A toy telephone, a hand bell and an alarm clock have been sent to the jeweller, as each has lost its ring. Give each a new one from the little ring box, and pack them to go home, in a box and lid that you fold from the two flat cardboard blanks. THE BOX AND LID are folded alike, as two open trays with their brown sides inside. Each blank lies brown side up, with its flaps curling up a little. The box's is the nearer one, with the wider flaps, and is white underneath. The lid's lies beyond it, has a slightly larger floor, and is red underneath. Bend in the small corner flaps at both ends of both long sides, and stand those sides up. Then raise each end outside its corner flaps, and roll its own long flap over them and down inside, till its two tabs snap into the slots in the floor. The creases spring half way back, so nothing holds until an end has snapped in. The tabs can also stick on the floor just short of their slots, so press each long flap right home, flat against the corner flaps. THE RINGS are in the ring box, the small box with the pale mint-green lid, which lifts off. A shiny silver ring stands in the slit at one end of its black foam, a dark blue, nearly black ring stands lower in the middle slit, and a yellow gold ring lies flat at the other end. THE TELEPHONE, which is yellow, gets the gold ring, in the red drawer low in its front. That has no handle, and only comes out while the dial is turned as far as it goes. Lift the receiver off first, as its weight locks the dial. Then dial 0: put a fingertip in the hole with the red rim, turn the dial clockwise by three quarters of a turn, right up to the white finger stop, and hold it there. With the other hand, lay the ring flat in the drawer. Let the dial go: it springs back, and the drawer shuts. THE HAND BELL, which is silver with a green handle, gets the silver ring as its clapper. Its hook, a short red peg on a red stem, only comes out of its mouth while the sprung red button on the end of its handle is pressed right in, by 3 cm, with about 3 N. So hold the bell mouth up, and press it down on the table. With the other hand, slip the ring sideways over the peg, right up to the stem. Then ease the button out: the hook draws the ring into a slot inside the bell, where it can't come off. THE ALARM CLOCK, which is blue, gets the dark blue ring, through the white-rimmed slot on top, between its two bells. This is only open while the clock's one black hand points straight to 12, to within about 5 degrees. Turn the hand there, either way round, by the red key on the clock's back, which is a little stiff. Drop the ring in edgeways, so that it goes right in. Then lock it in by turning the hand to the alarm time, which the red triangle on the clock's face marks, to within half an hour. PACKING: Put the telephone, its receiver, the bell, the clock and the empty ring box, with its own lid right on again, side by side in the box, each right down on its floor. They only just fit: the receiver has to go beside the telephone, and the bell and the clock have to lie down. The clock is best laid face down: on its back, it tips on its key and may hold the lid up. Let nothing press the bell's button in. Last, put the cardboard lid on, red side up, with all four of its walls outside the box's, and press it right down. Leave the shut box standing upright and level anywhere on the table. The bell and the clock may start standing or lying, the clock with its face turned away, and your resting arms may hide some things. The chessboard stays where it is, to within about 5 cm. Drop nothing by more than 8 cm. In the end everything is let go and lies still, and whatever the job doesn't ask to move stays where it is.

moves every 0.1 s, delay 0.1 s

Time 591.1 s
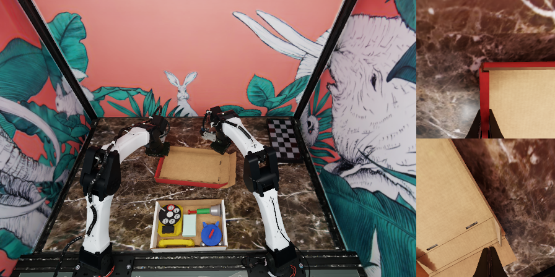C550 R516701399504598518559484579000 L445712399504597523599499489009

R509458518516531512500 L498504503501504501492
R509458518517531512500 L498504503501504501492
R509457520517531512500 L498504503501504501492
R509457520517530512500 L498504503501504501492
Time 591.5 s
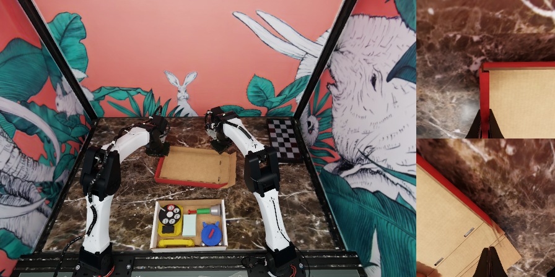C550 R517702400505598521578483560000 L445712399504597523599499488009

R509457521517530512500 L497504503501503501492
R509457520517530512500 L497504502
R510458520517530513500 L497504502
R510458519517530513500 L496504502
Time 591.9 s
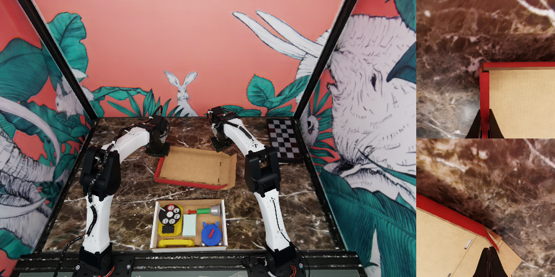C550 R518702402506597524591484539000 L445712399505597523599499486009

R510457520518530513500 L496504502
R510455521518530513500 L496504502
R509456521519529513500 L496504502
R510458521519529513500 L496504502
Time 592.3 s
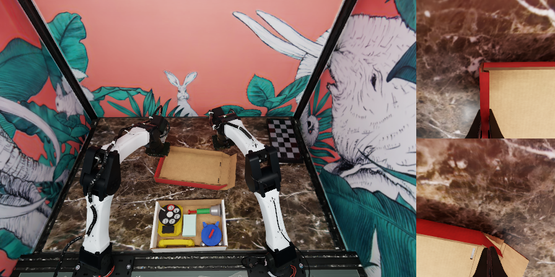C550 R519703405508596528599489510000 L445712399505597523599499486009

R509465518517522510500 L496504502
R508468518516515508500 L496504502
R507468517515509507500 L497504502
R506467517514506506500 L496504502
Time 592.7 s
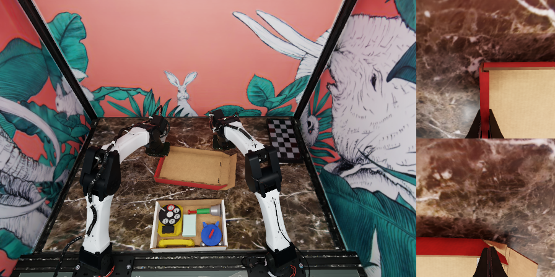C550 R520707405509595529599493491000 L445712399505597523599499486009

R505464518515505506500 L496504502
R505462519515504506500 L496504502
R506464517514504505500 L497504502
R505463517513504505500 L496504502
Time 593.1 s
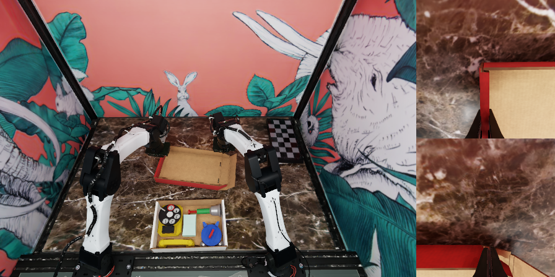C550 R520710406509595530599494489000 L445712399505597523599499485009

R505463516513503505500 L496504502
R505462515512503505500 L496504502
R505461514512502504500 L497504502
R505460513511502504500 L497504502
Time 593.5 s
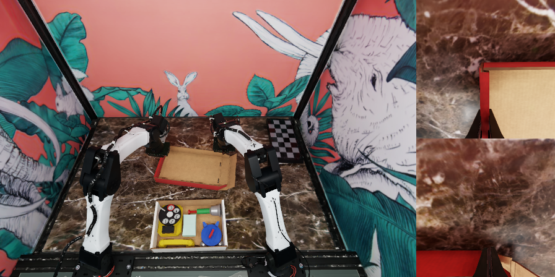C550 R520711407509594532599495487000 L445712399505597523599499485009

R505460513511502504500 L496504502
R505460513511502504500 L496504502
R504460513511502504500 L497504502
R505460513511502504500 L497504502
R504461512511502504500 L496504502
R504463511510502504500 L496504502
R503465511510502504500 L496504502
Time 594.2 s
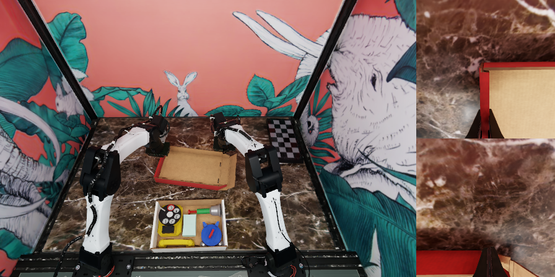C550 R520710407509594533599495487000 L445712399505597523599499485009

R503466511509502504500 L496504502
R504466510509502504500 L497504502
R504466510509501504500 L496504502
R503466510509501504500 L496504502
R503466510509501504500 L497504502
R503466510509501504500 L497504502
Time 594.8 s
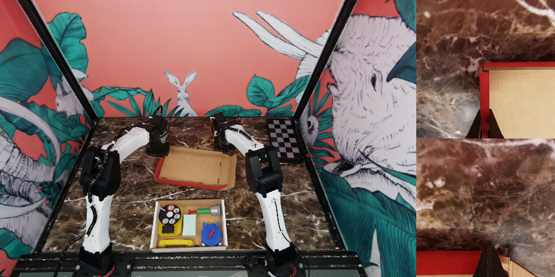C550 R520710407509594533599495486000 L445712399505597523599499485009

R502466510509501504500 L496504502
R502466510509501504500 L496504502
R502468510509501503500 L497504502
R501474508507501503500 L497504502
R501477507506500502500 L497504502
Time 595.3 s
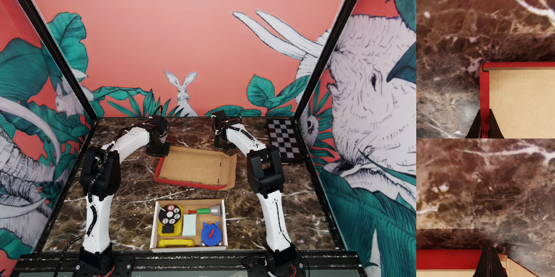C550 R521707408508593536599497486000 L445712399505597523599499485009

R501477507506500502500 L497504502
R501477507506500502500 L497504502
R501477507506500502500 L496504502
R501478507506500502500 L496504502
R501477507506500502500 L497504502
R501479506506501502500 L497504502
R500481506505501502500 L496504502
R500482506505500502500 L496504502
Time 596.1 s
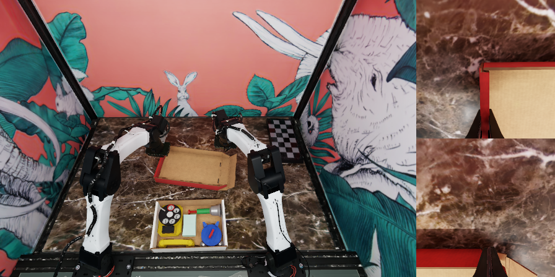C550 R521706408508593537599497486000 L445712399505597523599499485009

R500483506505500502500 L497504502
R501483506505500502500 L497504502
R500483505505500502500 L497504502
R500483505504500502500 L496504502
R501484505504500502500 L497504502
R501484505504500502500 L496504502
R501484504504500502500 L496504502
R500484504504500502500 L496504502
R500484504504500502500 L497504502
R500484504504500502500 L496504502
R500484504504500502500 L496504502
R500483505504500502500 L497504502
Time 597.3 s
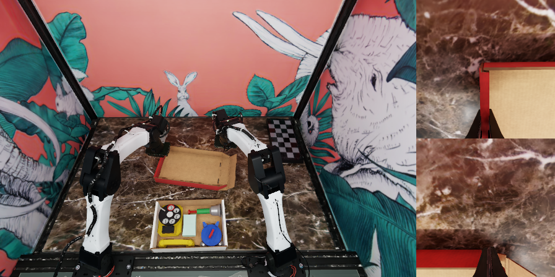C550 R521705409508592538599498485000 L445712399505597523599499485009

R500483505504500502500 L497504502
R499489504503500501500 L497504502
R498494503 L496504502
R498496503 L497504502
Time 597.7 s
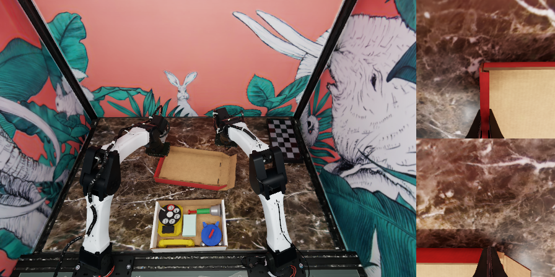C550 R521702409507592539599499485000 L445712399505597523599499485009

R498496503 L496504502
R498496503 L496504502
R498496503 L497504502
R498496503 L497504502
R498496502 L497504502
R499496502 L497504502
R499497501 L497504502
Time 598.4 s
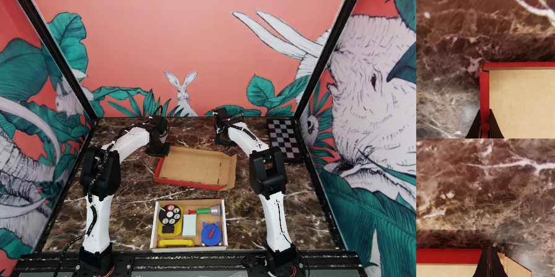C550 R521702410507591540599499485000 L445712399505597523599499485009

R500497501 L497504502
R499497501 L497504502
R500497501 L497504502
R500497501 L496504502
R500497501 L497504502
R499497500 L497504502
R499497500 L496504502
R499497500 L496504502
R500497501 L496504502
R500498501 L497504502
R500498501 L497504502
R500498500 L496504502
R500509499498500501500 L497504502
R501520498496500501500 L497504502
R501530496494500501500 L496504502
R503541494492500501500 L497504501
R503541493492500501500 L497504502
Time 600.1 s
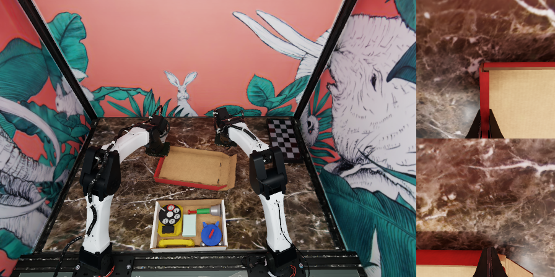C550 R521702410506591541599500485000 L445712399505597523599499485009

R502539493493500500500 L497504502
R500535494493500500500 L497504502
R499533494494500500500 L496504502
R497529483490499500500 L497504502
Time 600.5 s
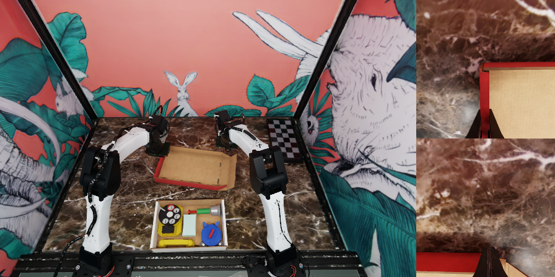C550 R522706410505592539599501484000 L445712399505597523599499485009

R496528470485499501500 L497504502
R494525460481499501500 L497504502
R495521454479500502500 L497504502
R489515452481500501500 L497504502
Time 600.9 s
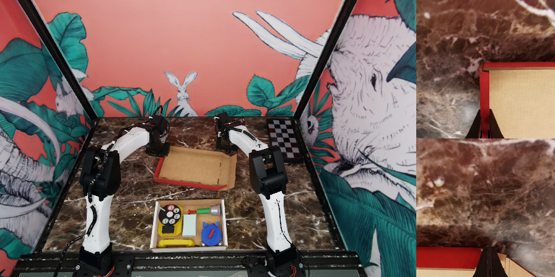C550 R522709406504594534599501485000 L445712399505597523599499485009

R483509452485500501500 L497504502
R485495452488500501500 L497504501
R489483453491500501500 L497504502
R495475457493500501500 L496504502
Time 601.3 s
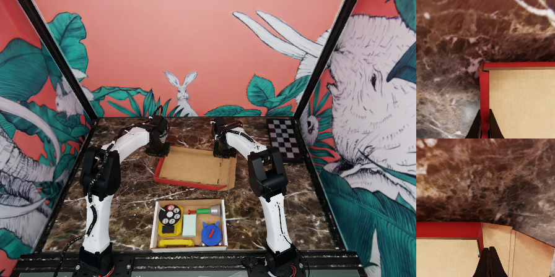C550 R519710396504597523599500485000 L445712399505597523599499484009

R499472459494501501500 L497504502
R498485452493501500500 L496504501
R496499445491501499500 L497504502
R496509449490500499500 L497504501
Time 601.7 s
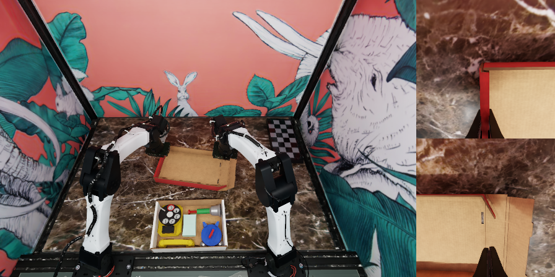C550 R517699384501597523599502485000 L445712399505597523599499484009

R495511452490501499500 L497504501
R495510453491501500500 L497504502
R495509454492501500500 L497504501
R494507452493501500500 L497504501
